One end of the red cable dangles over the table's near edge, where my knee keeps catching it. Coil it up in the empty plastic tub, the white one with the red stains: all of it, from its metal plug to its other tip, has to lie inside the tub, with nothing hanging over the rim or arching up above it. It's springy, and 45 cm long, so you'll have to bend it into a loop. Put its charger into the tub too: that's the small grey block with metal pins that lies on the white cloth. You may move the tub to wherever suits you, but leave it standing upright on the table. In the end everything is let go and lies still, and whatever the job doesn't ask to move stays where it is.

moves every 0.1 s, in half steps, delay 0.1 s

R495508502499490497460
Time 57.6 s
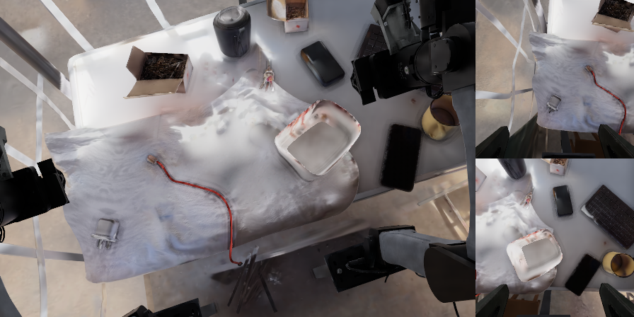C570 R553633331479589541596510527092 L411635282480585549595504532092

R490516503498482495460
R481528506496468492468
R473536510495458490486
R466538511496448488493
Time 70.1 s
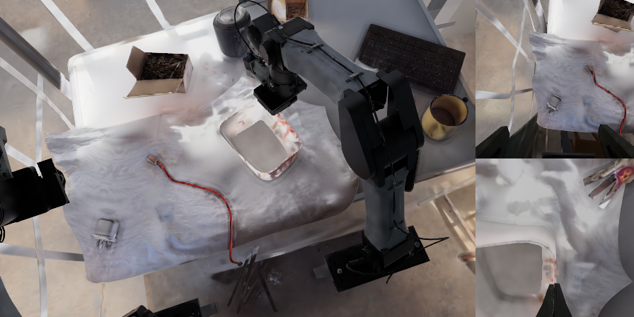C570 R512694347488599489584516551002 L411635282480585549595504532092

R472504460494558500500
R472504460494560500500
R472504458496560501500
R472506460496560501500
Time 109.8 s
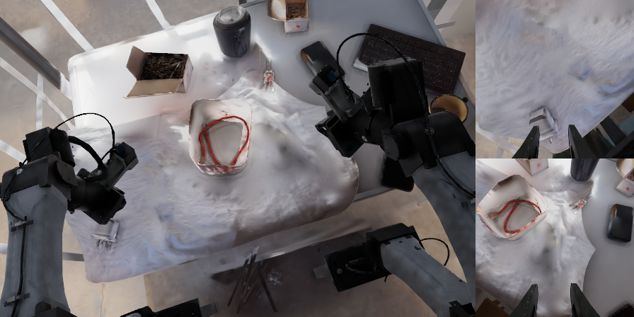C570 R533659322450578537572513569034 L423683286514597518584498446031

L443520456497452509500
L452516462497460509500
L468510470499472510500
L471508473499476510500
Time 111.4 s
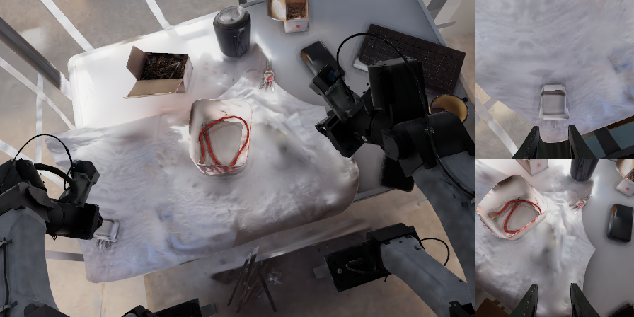C570 R533659322450578537572513569034 L411689277506598518598498482031

L491500488499494508500
L494500492500496506500
L498500495
hold
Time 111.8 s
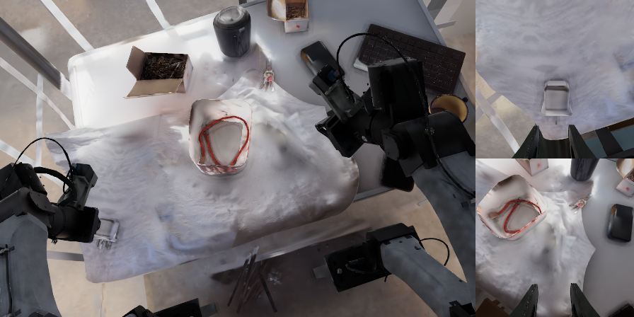C570 R533659322450578537572513569034 L410689276502598519599501484031

hold
hold
hold
L503510499507502498531
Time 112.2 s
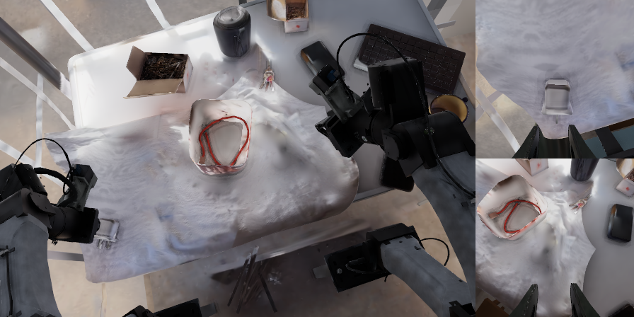C570 R533659322450578537572513569034 L410689275501598518599502485031

L503520497514502497531
L508534494522504493515
L513540498529508489500
L518544502523510489500
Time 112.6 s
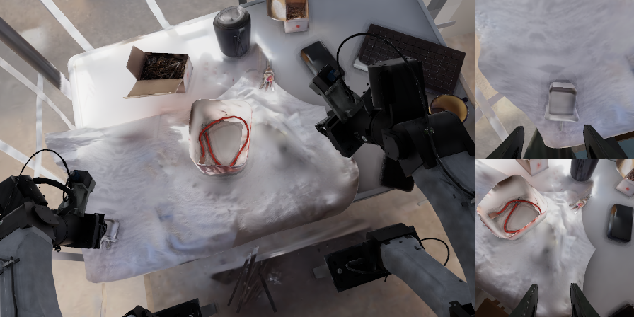C570 R533659322450578537572513569034 L408694274499596526599504488062

L522546510517512489500
L522542516510510491500
L519538513503508491500
L519538511500508489500
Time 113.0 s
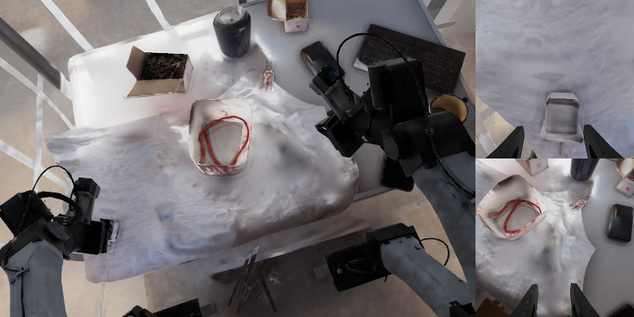C570 R533659322450578537572513569034 L409701275500594535599505487062

L518530509499506491500
L518526509499506491500
L518524509499506491500
L518526509499506491500
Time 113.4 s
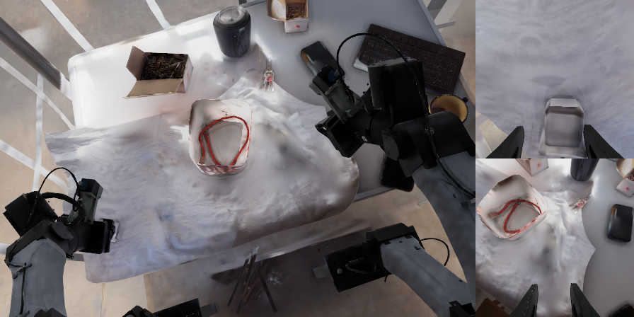C570 R533659322450578537572513569034 L408704276500594535599505486062

L520528509499506491500
L520528509499506491500
L520526509497504490500
L520520505497504490500
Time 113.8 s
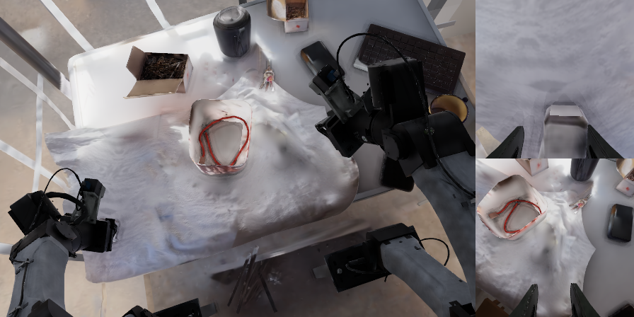C570 R533659322450578537572513569034 L409707277501593536599505486062

L518514504499504491500
L518510504499504491500
L517510506499504491500
L515510505498504493500
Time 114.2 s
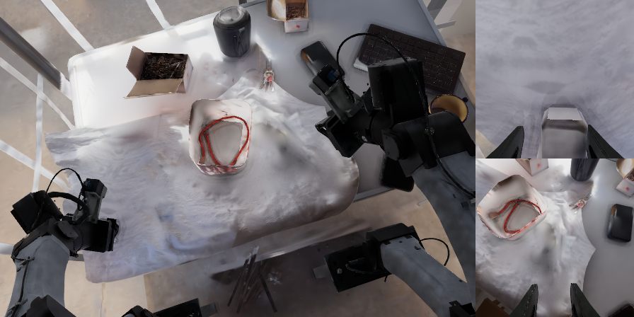C570 R533659322450578537572513569034 L409708277501594535599504485062

L513508505500504494500
L509502505
L505500504
hold
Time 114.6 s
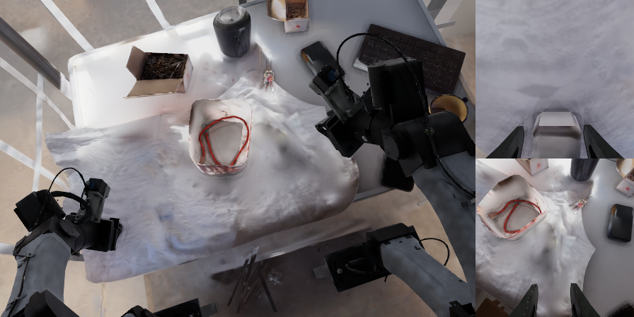C570 R533659322450578537572513569034 L411709278505594535599501484062

hold
hold
hold
L498500499499500502460
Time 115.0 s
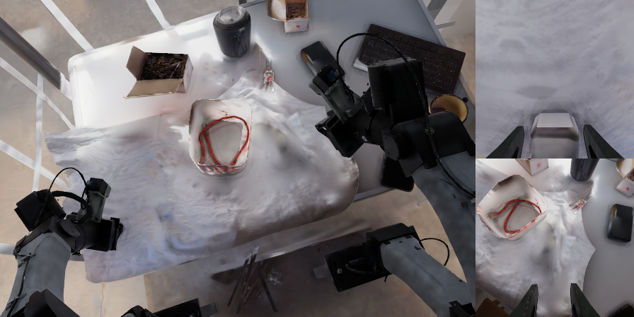C570 R533659322450578537572513569034 L411709278505594535599501484062

L498500499500500500460
L498500499500500500460
L498500499499500502462
L498500499499500502462
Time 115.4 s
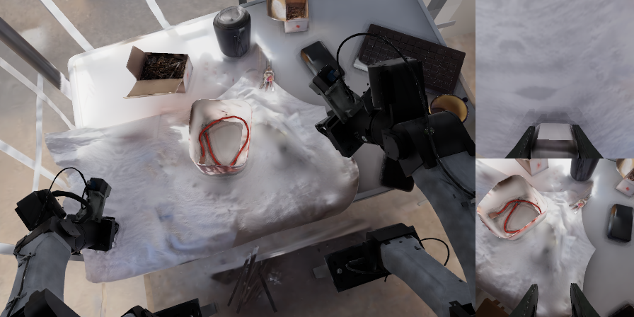C570 R533659322450578537572513569034 L411709278505594535599500484039

L498498499499500502462
L498476499
L498454499
L494416504
L482384519509500510490
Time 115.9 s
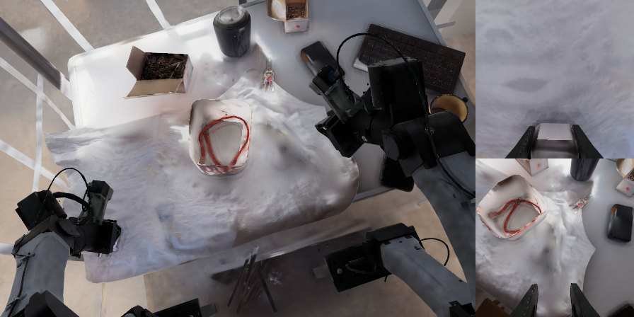C570 R533659322450578537572513569034 L413708275509595530599496484039

L477366528512500513490
L483366524512500513490
L508394537509498510490
L529420551509496510490
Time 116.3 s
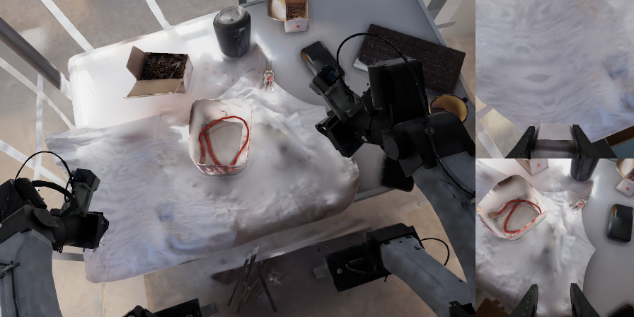C570 R533659322450578537572513569034 L413690277508594532598497483039

L539442552506494506490
L542460549504488506490
L544470556504486506490
L549480560502486505490
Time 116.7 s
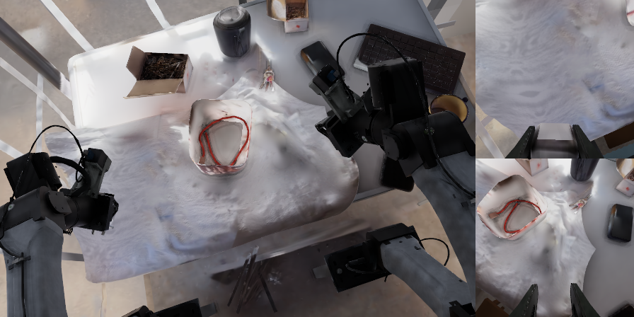C570 R533659322450578537572513569034 L422683285507594533598499480039

L529482549502484505490
L527486548502484505490
L533486556504484506490
L546486567504486506490
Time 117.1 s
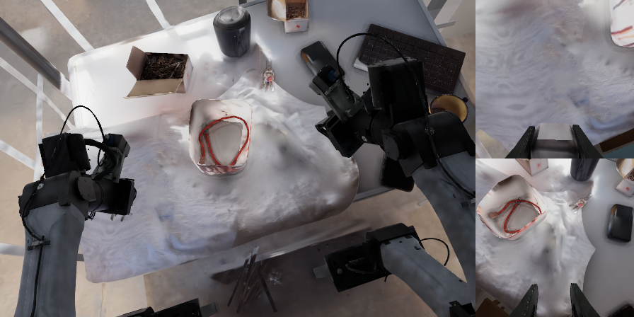C570 R533659322450578537572513569034 L431683294506594533598500482039

L531486551505486504490
L530484553505486504490
L536484560507486505490
L549484571507488505490
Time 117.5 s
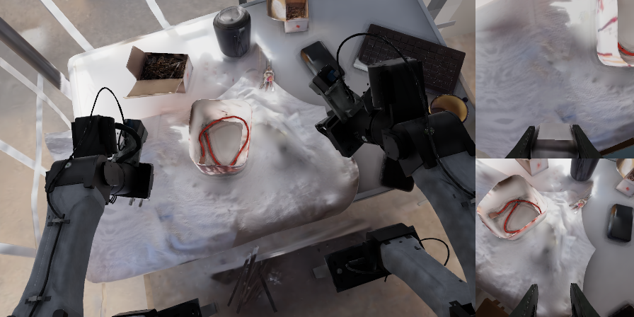C570 R533659322450578537572513569034 L439684300505594532599500484039

L534486553505488504490
L532486554504486506490
L537484562506486506490
L551486571507488505490
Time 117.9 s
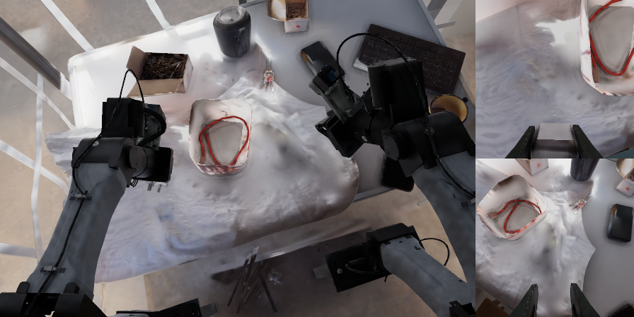C570 R533659322450578537572513569034 L448684308505595532599500486039

L534486555505488504490
L534486555507488505490
L538484560507488505490
L552488568505490504490
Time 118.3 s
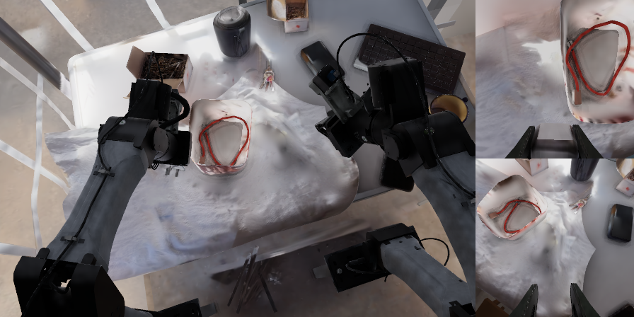C570 R533659322450578537572513569034 L456684316504594533599500488039

L537490551504490506490
L535490551504490506490
L538488554504490506490
L545488563505490504490
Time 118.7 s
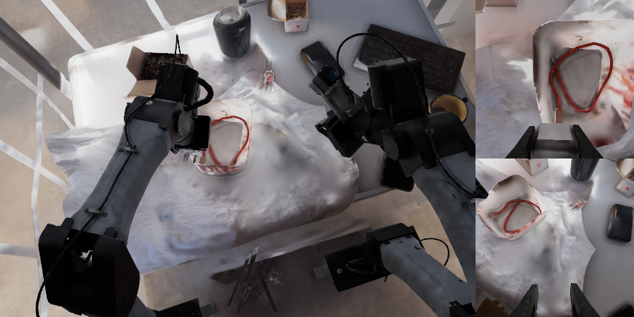C570 R533659322450578537572513569034 L465684324503594533599501490039

L538492550505490504490
L526498541505490504490
L518500534504492506490
L514504533504492506490
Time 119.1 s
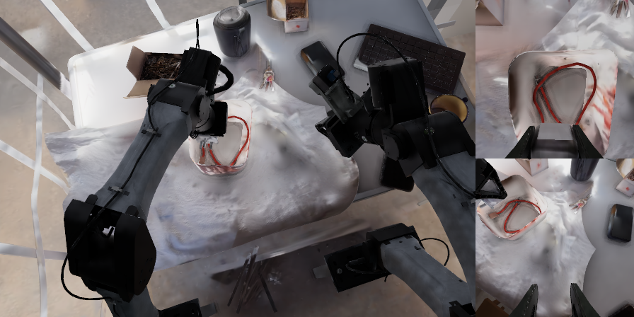C570 R533659322450578537572513569034 L473685331503594534600500491039

L511506527502494505490
L508502524502494505490
L506498524504494506490
L507496522505494504490
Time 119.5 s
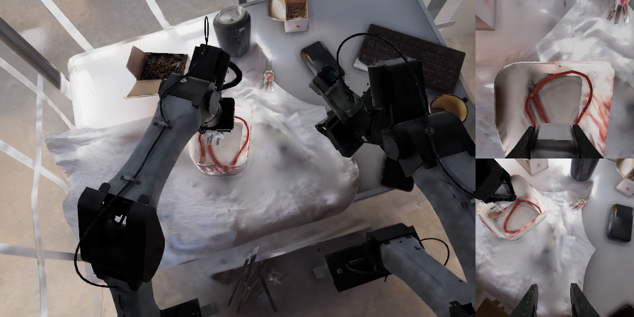C570 R533659322450578537572513569034 L476688334502594533600501493039

L507498522505496504490
L505498521505496504490
L503496520504496506490
L500494519504496506490
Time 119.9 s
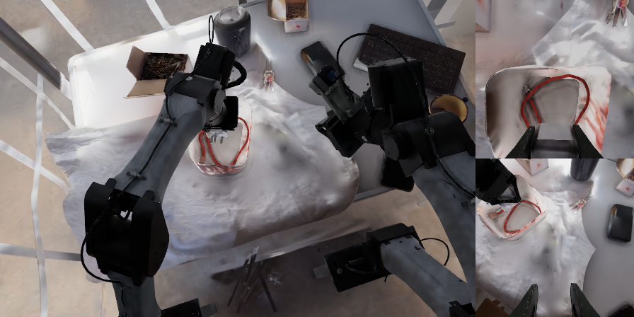C570 R533659322450578537572513569034 L477689335502594533600501493039

L498490516505496504490
L496490511504496506490
L494490511504496506490
L494490511504498506490
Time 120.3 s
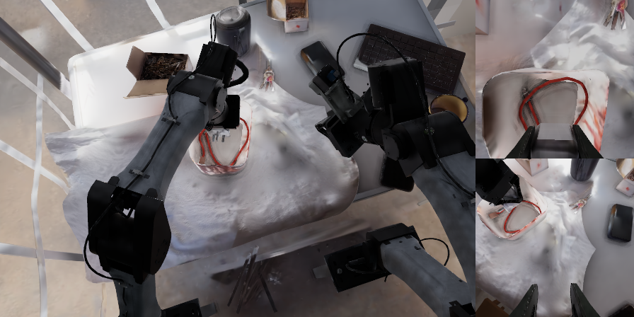C570 R533659322450578537572513569034 L478689336501594533600501494039

L494490511505498504490
L495492509
L496496505
L498496506
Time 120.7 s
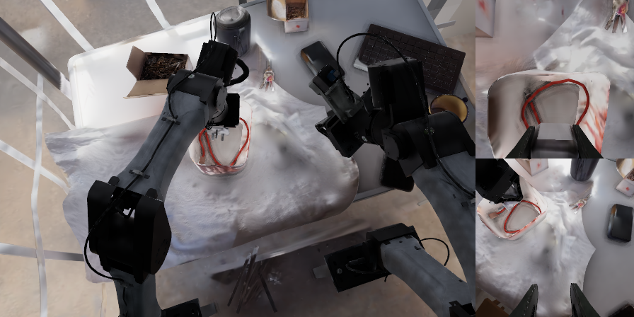C570 R533659322450578537572513569034 L477688337500594535600502494039

hold
hold
hold
hold
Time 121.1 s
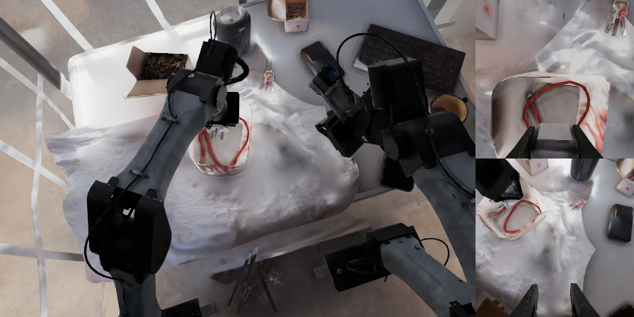C570 R533659322450578537572513569034 L477688337499594535600503495039

L506530500
L511558498498502499490
L507558492
L502574477489502502490
L500570481493502502490
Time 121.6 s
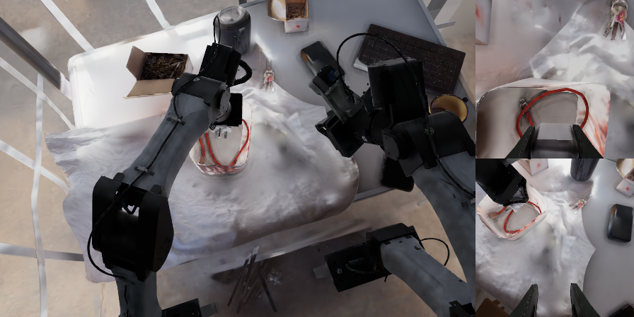C570 R533659322450578537572513569034 L479693339500593537600502494039

L500568483493502502490
L499564478490502503490
L499554480493502502490
L498546482493500502490
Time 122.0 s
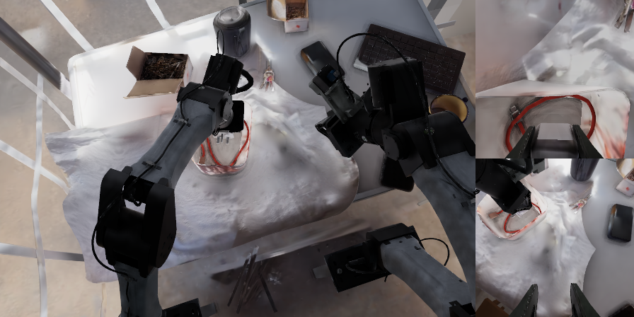C570 R533659322450578537572513569034 L479701339500593537600502494039

L498540482495500502490
L498540482
L497540480493500502490
L494540481493500502490
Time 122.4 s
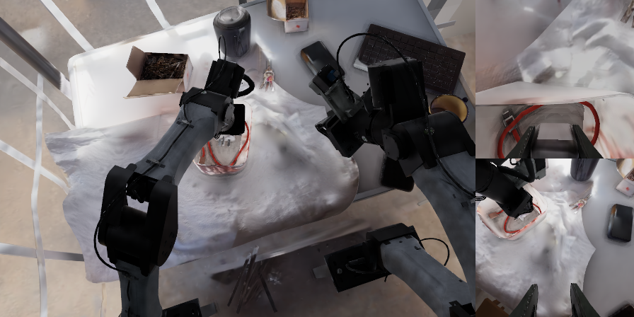C570 R533659322450578537572513569034 L480704339500593537600502494039

L495538483493500502490
L494534481493500502490
L494528481493500502490
L493524483
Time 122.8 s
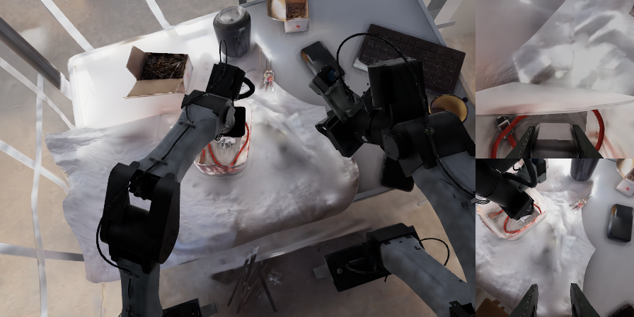C570 R533659322450578537572513569034 L480706339500593537600502494039

L495522483
L495522483
L495520483
L497516486
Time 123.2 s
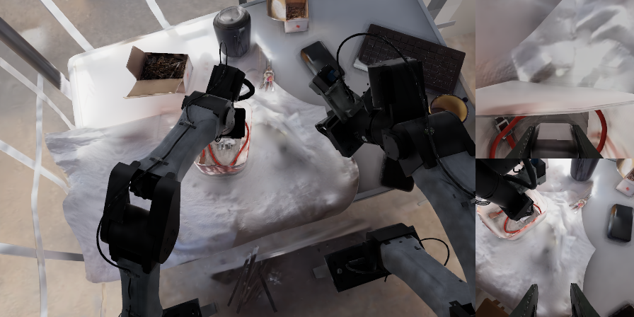C570 R533659322450578537572513569034 L479708338500593536600503494039

L498510493
L499506496
L499506496
L499506496
L499506496
L499506496500500500514
L499506496500500500514
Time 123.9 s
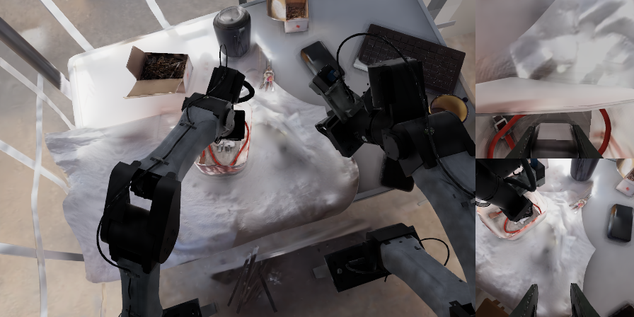C570 R533659322450578537572513569034 L479708338500594535600503494039

L498506493497500501512
L500494500
L501494503
L501494503
L501468503
L501442503
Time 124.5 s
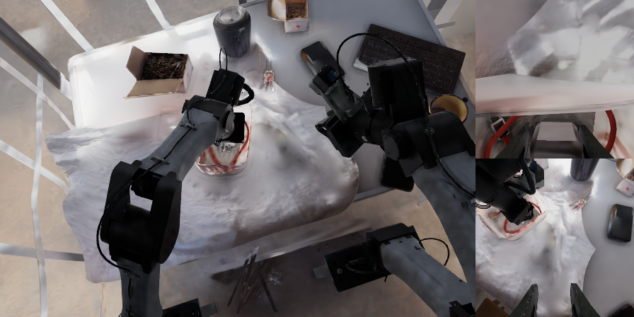C570 R533659322450578537572513569034 L479710336499594534600503494051

L504398508505502498500
L506360519512502496500
L498338512520508492500
L487324502527512489500
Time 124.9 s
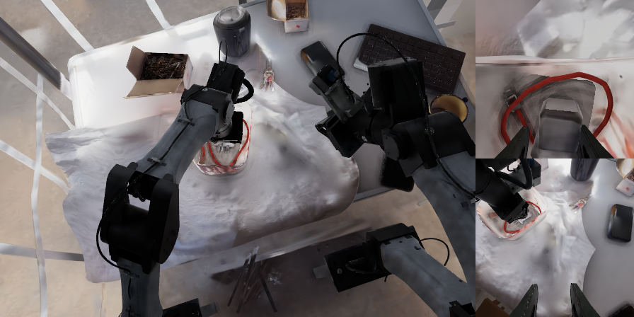C570 R533659322450578537572513569034 L477702333496597526600506494051

L489360502525512490500
L471382479529520489500
L449404454529528491500
L436414435526532492500
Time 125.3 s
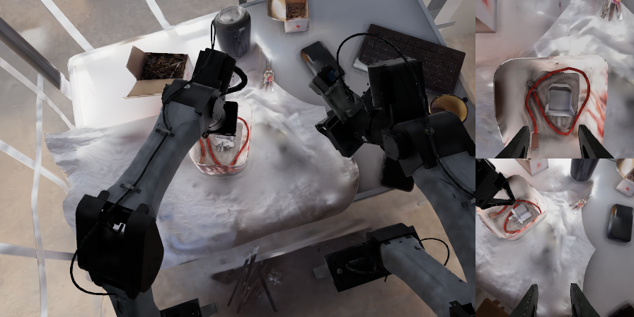C570 R533659322450578537572513569034 L475685330501593536599504488051

L442412441527532490500
L456426450524532492500
L474450465517526493500
L480460472515524495500
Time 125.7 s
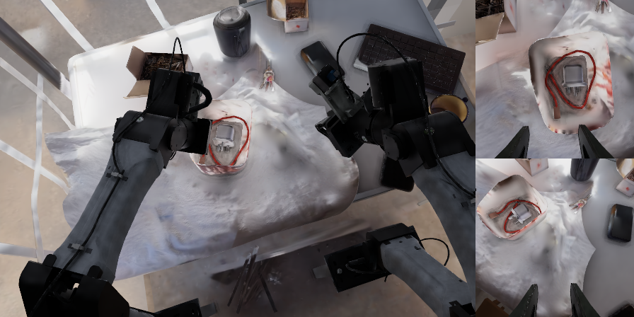C570 R533659322450578537572513569034 L465675321508589545597502477051

L482464472515522495500
L480460472515520495500
L482456479517518495500
L487460483515516495500
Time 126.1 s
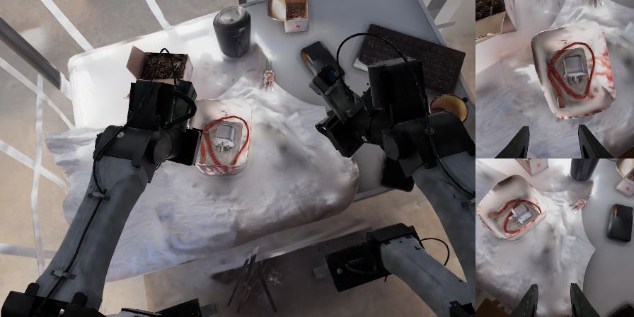C570 R533659322450578537572513569034 L461672316513587548595502469051

L489468483513514494500
L491470484512512496500
L491470484512510496500
L492468487512510496500
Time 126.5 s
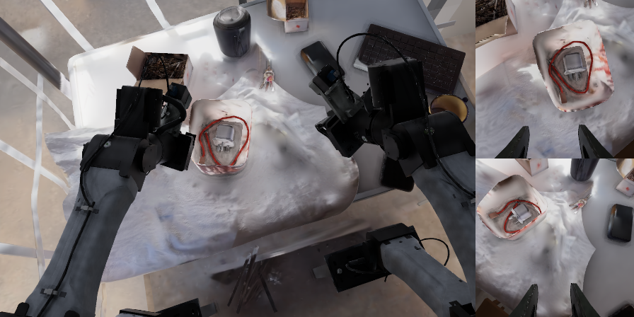C570 R533659322450578537572513569034 L459671314516586549594502466051

L490470486513510494500
L493474489510508495500
L498478493508508494500
L501478496508506496500
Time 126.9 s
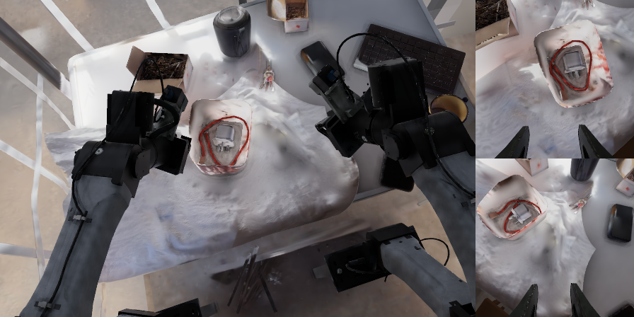C570 R533659322450578537572513569034 L458669313517585550593502464051

L499478496508504496500
L499480497508504496500
L499480497508504496500
L499482497508504496500
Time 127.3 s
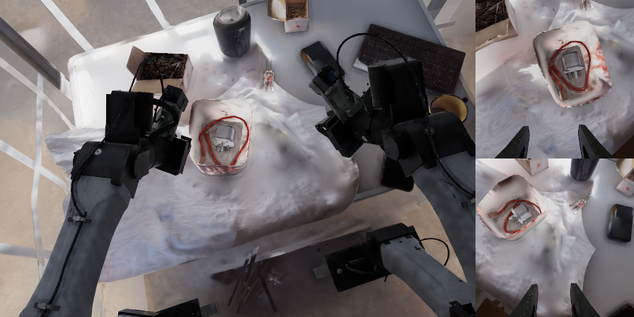C570 R533659322450578537572513569034 L458669313518584550593502463051

L501488498505502498500
L501496498
hold
hold
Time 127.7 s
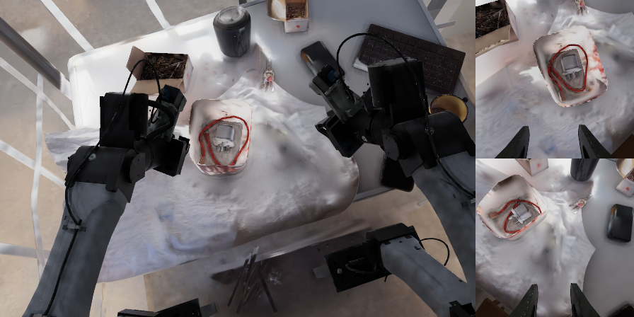C570 R533659322450578537572513569034 L458667312520583552592502461051

hold
hold
hold
hold
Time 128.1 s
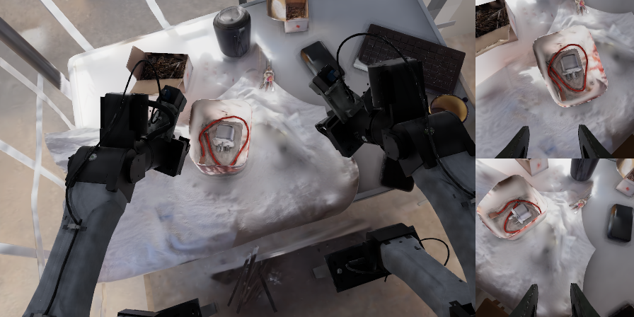C570 R533659322450578537572513569034 L458667312520583552592502461051

hold
hold
hold
hold
